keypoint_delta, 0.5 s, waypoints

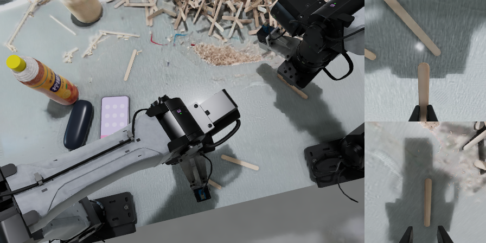R 185 643 234, 0 100 0, 70 0 72, 27. L -57 642 73, -1 100 0, -96 -1 -28, 8. Camera 707, -11 97 20, 99 11 0

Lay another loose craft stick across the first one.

R509538497496500496503501502 L493534490507499493498499491
